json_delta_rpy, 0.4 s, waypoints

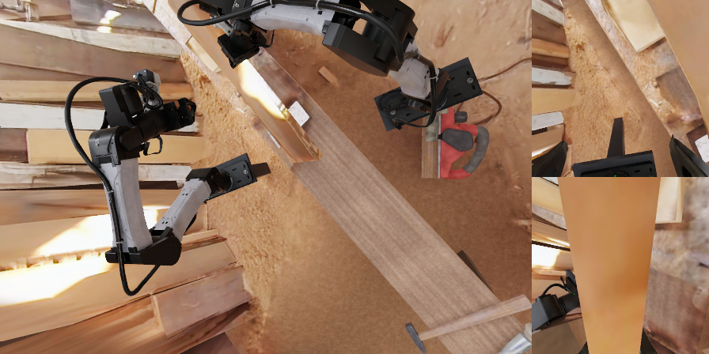R 263 80 141, -10 64 -76, 27 -72 -64, 21. L 203 261 200, 35 -5 -94, -20 -98 -2, 91. Camera -65 -190 898, 3 38 -93, -35 -86 -36

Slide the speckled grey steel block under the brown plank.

{"right": {"position": {"x": -26.0, "y": 17.0, "z": -21.1}, "rotation": {"roll": 5.8, "pitch": 6.2, "yaw": 3.3}, "grip": 0.00}, "left": {"position": {"x": 14.8, "y": 55.9, "z": 25.4}, "rotation": {"roll": -1.5, "pitch": -1.2, "yaw": -2.2}, "grip": 1.00}}
